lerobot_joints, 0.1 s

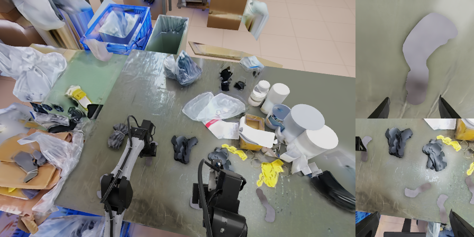R joints -13 77 99 -83 -6 -12, 278 -204 310, 49 0 -87, 2 -100 1, 92. L joints -8 145 134 -78 1 -12, 487 93 37, 2 -1 -100, 8 -100 1, 61. Camera 144 -96 963, 54 4 -84, 7 -100 0
{"right_j1.pos": -12.9, "right_j2.pos": 77.0, "right_j3.pos": 98.9, "right_j4.pos": -83.5, "right_j5.pos": -6.0, "right_j6.pos": -12.0, "right_grip.pos": 100, "left_j1.pos": -7.7, "left_j2.pos": 145.3, "left_j3.pos": 133.7, "left_j4.pos": -77.9, "left_j5.pos": 0.9, "left_j6.pos": -12.2, "left_grip.pos": 66}

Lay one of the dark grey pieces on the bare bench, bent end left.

{"right_j1.pos": -12.9, "right_j2.pos": 77.0, "right_j3.pos": 98.9, "right_j4.pos": -83.5, "right_j5.pos": -6.0, "right_j6.pos": -12.0, "right_grip.pos": 100, "left_j1.pos": -7.8, "left_j2.pos": 145.3, "left_j3.pos": 133.7, "left_j4.pos": -77.9, "left_j5.pos": 0.9, "left_j6.pos": -12.2, "left_grip.pos": 65}
